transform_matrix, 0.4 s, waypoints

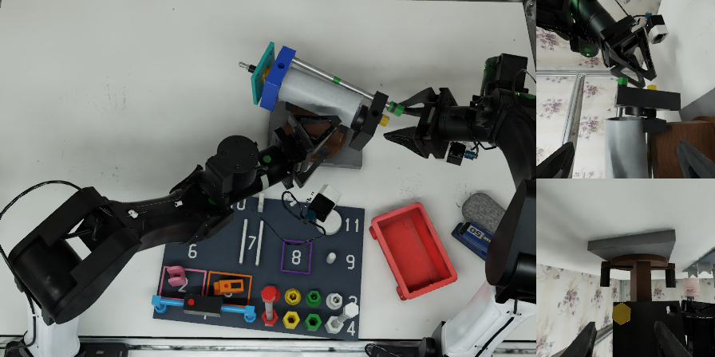R 403 -249 113, 29 75 -60, -93 36 -1, 50. L 348 -122 163, 49 -86 -11, -10 7 -99, 89. Camera -23 -23 990, 34 0 -94, 1 -100 1
right matrix: -0.209 -0.933 0.293 0.403 -0.559 0.360 0.747 -0.249 -0.802 -0.008 -0.597 0.113; gripper: 0.050
left matrix: -0.863 -0.098 0.495 0.348 -0.502 0.068 -0.862 -0.122 0.051 -0.993 -0.108 0.163; gripper: 0.089

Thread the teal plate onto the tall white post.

right matrix: -0.227 -0.927 0.298 0.414 -0.558 0.374 0.741 -0.232 -0.798 0.002 -0.602 0.099
left matrix: -0.864 -0.098 0.494 0.348 -0.501 0.068 -0.863 -0.122 0.051 -0.993 -0.108 0.163; gripper: 0.090
